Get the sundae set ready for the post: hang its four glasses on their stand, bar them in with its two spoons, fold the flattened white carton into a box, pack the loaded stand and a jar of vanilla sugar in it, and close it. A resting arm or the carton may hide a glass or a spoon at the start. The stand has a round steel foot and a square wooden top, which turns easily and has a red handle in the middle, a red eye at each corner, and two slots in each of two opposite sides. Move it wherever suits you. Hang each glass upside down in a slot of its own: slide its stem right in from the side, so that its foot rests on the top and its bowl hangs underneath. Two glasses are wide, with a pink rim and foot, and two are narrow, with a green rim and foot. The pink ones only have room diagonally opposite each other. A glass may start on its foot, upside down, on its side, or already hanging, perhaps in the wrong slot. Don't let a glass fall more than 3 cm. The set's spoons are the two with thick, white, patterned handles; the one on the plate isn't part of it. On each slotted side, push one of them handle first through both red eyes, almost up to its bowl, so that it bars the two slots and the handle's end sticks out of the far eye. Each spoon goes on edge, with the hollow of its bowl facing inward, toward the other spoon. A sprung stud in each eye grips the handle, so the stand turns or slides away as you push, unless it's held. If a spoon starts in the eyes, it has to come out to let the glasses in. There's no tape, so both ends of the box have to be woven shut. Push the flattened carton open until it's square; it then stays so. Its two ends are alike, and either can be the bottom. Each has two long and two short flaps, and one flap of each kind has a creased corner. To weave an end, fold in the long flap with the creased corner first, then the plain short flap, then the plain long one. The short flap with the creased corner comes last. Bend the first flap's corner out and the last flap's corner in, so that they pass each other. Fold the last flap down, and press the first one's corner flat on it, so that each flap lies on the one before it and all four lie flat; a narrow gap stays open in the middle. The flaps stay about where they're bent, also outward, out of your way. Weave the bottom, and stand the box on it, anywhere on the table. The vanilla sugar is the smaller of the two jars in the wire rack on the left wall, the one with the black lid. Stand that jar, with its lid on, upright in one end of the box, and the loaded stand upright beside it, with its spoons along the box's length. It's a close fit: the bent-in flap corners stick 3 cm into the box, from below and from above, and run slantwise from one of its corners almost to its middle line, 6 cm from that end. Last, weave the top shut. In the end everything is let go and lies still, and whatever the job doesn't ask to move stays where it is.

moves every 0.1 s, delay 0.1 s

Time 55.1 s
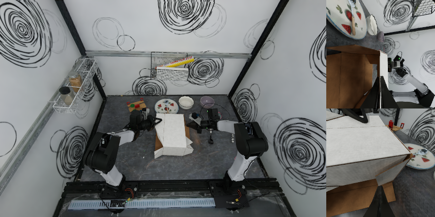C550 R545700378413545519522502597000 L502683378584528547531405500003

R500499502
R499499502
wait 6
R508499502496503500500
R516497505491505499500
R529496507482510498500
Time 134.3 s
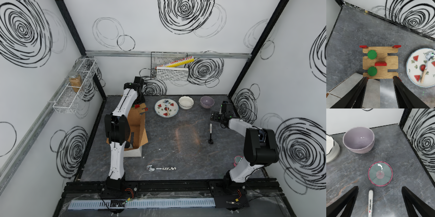C550 R607699399516572568597501477090 L456683414482590539591500541058

L499503505
L499498504
L500495503
L500496502
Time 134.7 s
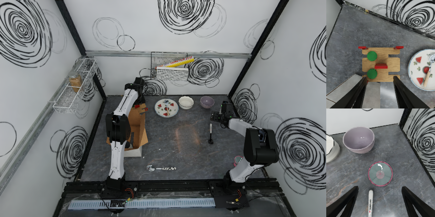C550 R607699399516572568597501477090 L455684416481590540591501541058

hold
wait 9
L500509501
L500516504
L500526506
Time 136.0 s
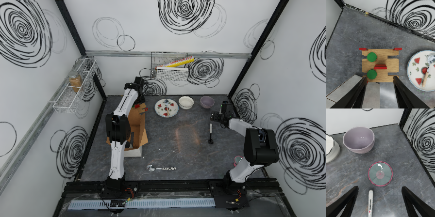C550 R607699399516572568597501477090 L455684416481589541591501541058

L500534507
L499533508500501500495
L498527509501501500495
L498518509502501499495
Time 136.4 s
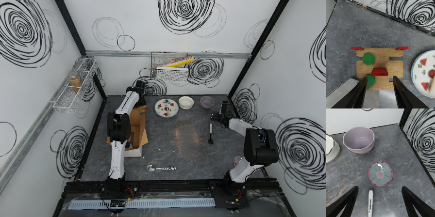C550 R607699399516572568597501477090 L456694417480590539591502541054

L498514509
L498510506
L497508503
L497507501
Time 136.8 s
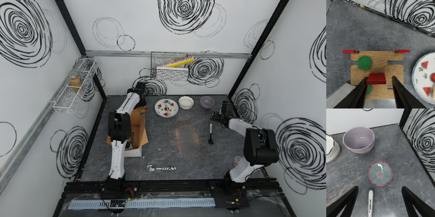C550 R607699399516572568597501477090 L456696420481589541591501541052

L497506500
L497506500
L497506500
L497506499
L498505499
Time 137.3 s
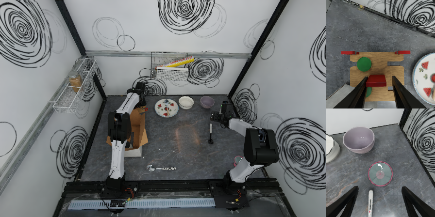C550 R607699399516572568597501477090 L455697420481589541591500541052

L499502499
hold
hold
hold
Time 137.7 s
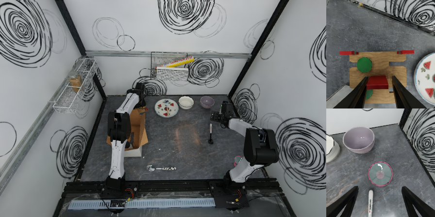C550 R607699399516572568597501477090 L455698420482590540592500540052

L499499499
L498499498
L498499499
L498497499
L498495500501499500495
L499495500501500500495
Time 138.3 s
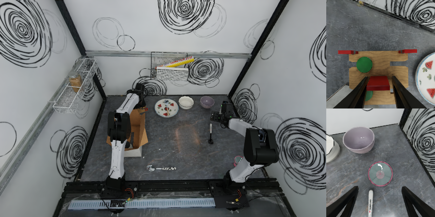C550 R607699399516572568597501477090 L455699419482590540592501540050

L499495500501500500490
L499495500501500500490
L499495500501500500490
L500495500501500500490
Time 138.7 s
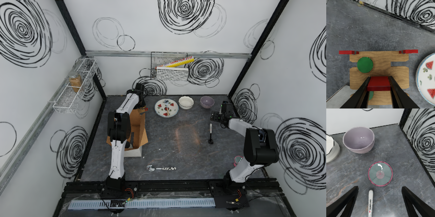C550 R607699399516572568597501477090 L454699419481590540591501541036

L501495500501500500490
L501495500501500500495
L501495500501500500495
L501495500501500500495
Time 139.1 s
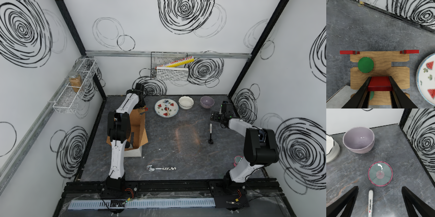C550 R607699399516572568597501477090 L454699419481590540591501541036

L501496500501500500505
L501496500
L501496500
L501496500
L500496500
L500496500
L500496500
L500496500
L499496500
L499496500
L500497501
L500497501
L500488501501500500490
L500479500
L504472500
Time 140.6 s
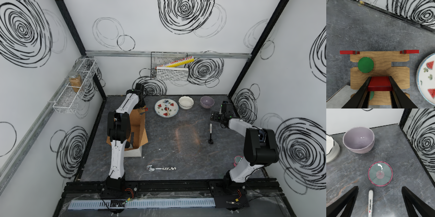C550 R607699399516572568597501477090 L454699419481590539591502540036

L509465503
L523468506505502499490
L537477505504503499490
L548489500503505500490
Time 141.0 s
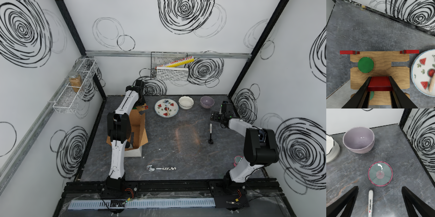C550 R607699399516572568597501477090 L458689417483590539592501539036

L551495498502505501490
L548502496501506501490
L544502495502507501490
L541502495503508501490
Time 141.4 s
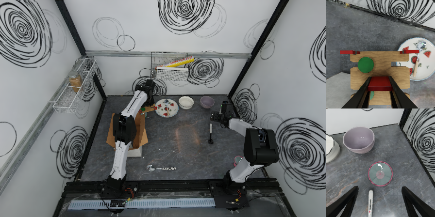C550 R607699399516572568597501477090 L476687413488591540596500529036

L540501493503509501490
L541500489503510501490
L543494488505512500490
L542489484506514499490
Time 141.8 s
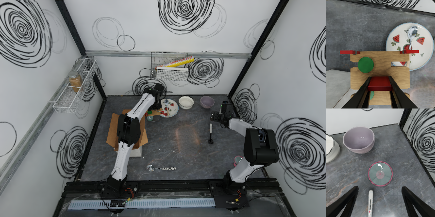C550 R607699399516572568597501477090 L489692407490592537598503518036

L540484482507516498490
L539482480508518497490
L539484479508520497490
L540487478508521496490
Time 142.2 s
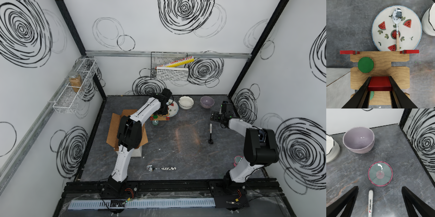C550 R607699399516572568597501477090 L500691396496592538600504500036

L541489478507521496490
L541490477507521496490
L540490476507522496490
L538490473506523495490
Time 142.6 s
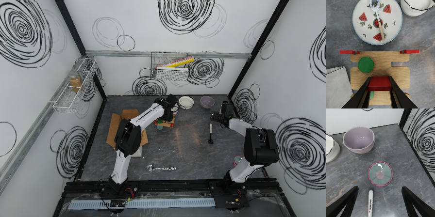C550 R607699399516572568597501477090 L510692384505592538598504479036

L536490471506523495490
L534491471506523494490
L534491470506524494490
L534493470506523494490
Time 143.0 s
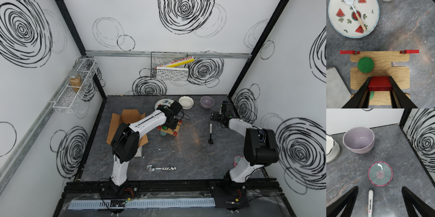C550 R607699399516572568597501477090 L518692371514593535590503457036

L534494470506522494490
L532496470505520494490
L529498471505519494490
L526497476505516493490
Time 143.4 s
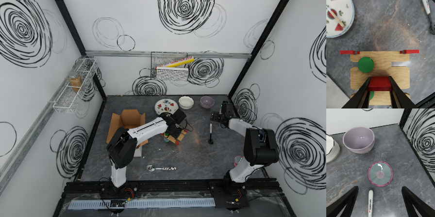C550 R607699399516572568597501477090 L524694358521593531580502439036

L524497481505514493490
L521493493505509493490
L518491502505505493490
L516490507505503493490
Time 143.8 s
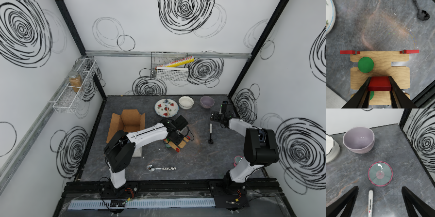C550 R607699399516572568597501477090 L526696351525592529573502432036

L514490508504502493490
L513491507504502494490
L513491507504502494490
L512491506503501495490
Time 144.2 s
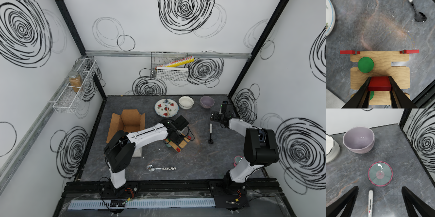C550 R607699399516572568597501477090 L527695352527592530572501431036

L509493505503501496490
L506494504502500497490
L504495503
L503496502
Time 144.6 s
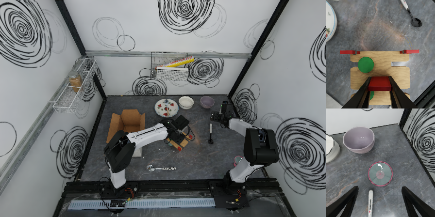C550 R607699399516572568597501477090 L529694353530590532572501430036

L502497501
L501497501
L501497501
L501497500
L501497500
L501498500
L501498500
hold
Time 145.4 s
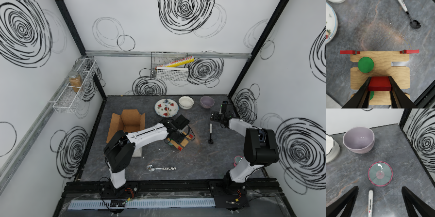C550 R607699399516572568597501477090 L530694353530590532572501430036

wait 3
L500504500
L499508500
L500511500
L499515500
L498519499
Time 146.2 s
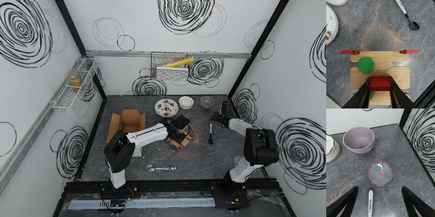C550 R607699399516572568597501477090 L531693354532589533572500430036

L496523498
L495522497498500503490
L496519497498500503490
L496517498498500503490
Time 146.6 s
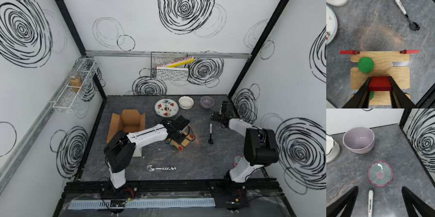C550 R607699399516572568597501477090 L531695354532588534572500430036

L496517498498500503490
L496517497498500503490
L496517497498500503490
L496516498498500503490
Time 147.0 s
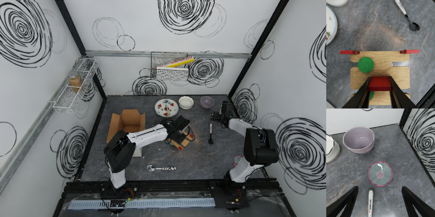C550 R607699399516572568597501477090 L531695354532588534572500430036

L497513498498500503490
L498509499
L499507500
L499506500
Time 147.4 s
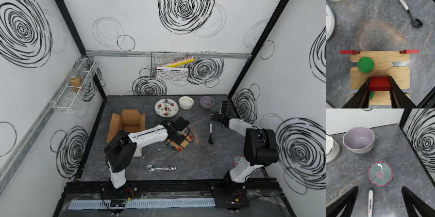C550 R607699399516572568597501477090 L530698353531589533572500430036

L499503500
hold
hold
hold
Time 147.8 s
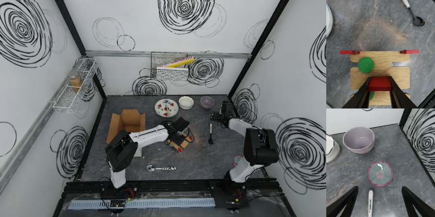C550 R607699399516572568597501477090 L530699353530590532572501430036

hold
L500500500
L500500500500500500521
L500500500500500500521
L500500500500500500514
L496503497
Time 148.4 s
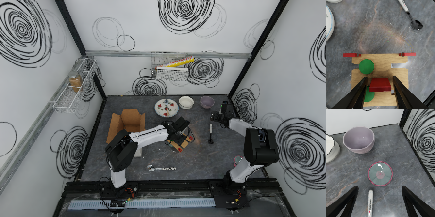C550 R607699399516572568597501477090 L531698354533588534572500430055

L495503496498500502500
L495503496498500503500
L495503496498500503500
L496503497
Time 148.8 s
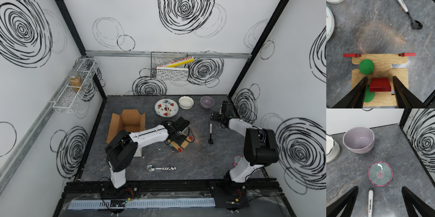C550 R607699399516572568597501477090 L531698354532589533572500430055

L498502498
hold
L498493498
L496486495
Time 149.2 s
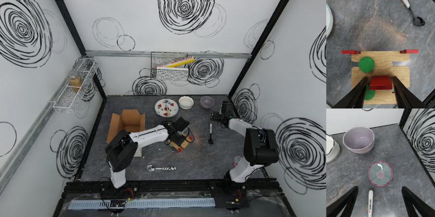C550 R607699399516572568597501477090 L530699353530590532572501430055

L494479493
L493472491
L491469492500500499500
L489470492498501501500
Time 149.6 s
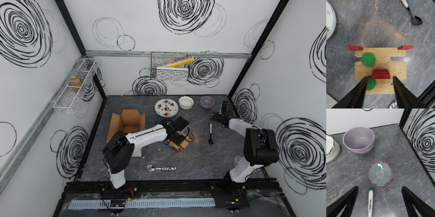C550 R607699399516572568597501477090 L528692351530590532572501430055

L486481495493502507500
L483491498488503512500
L480501500483504517500
L475514500479505521500
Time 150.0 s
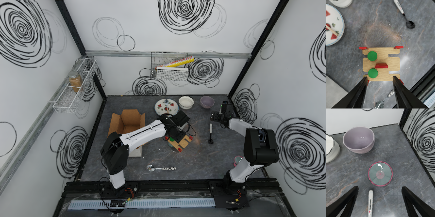C550 R607699399516572568597501477090 L526683353526592528571502429055

L473520495478505522494
L473518491479506520494
L479513489484505514500
L485510489488503509500
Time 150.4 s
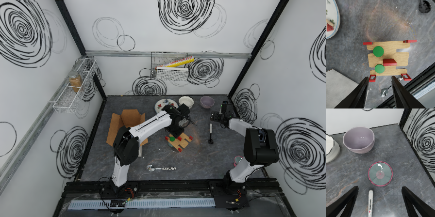C550 R607699399516572568597501477090 L521685354510599513568503427050

L489509490492502506500
L494508493494501504500
L497508496495501502500
L498508497496501502500
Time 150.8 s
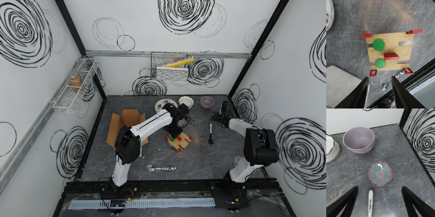C550 R607699399516572568597501477090 L519686352506599509567502426050

L499508498496500501500
L499505499
L499502500
hold
